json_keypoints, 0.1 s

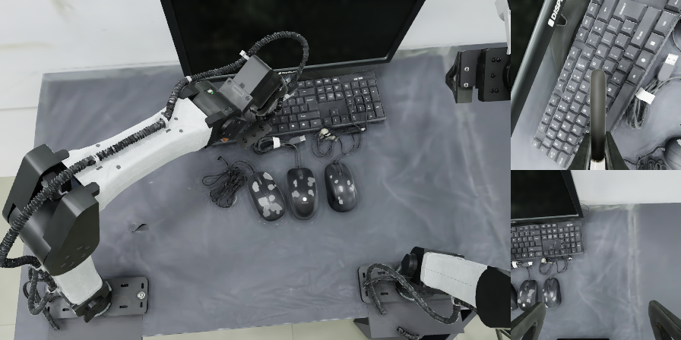R 280 -354 309, 49 -1 -87, 1 -100 1, 94. L 331 -9 98, 41 -20 -89, -81 -53 -26, 13. Camera -16 -2 821, 31 -1 -95, -5 -100 0
{"right": {"points": [221.0, -353.7, 413.2, 279.3, -297.3, 307.9, 280.9, -411.3, 309.6]}, "left": {"points": [281.2, 15.1, 204.8, 317.7, -17.2, 94.0, 344.0, 0.0, 102.4]}}

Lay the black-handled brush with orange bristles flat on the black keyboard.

{"right": {"points": [220.9, -353.7, 413.2, 279.2, -297.3, 308.0, 280.8, -411.3, 309.6]}, "left": {"points": [300.4, -18.5, 195.0, 339.8, -53.9, 86.8, 357.3, -46.0, 92.5]}}
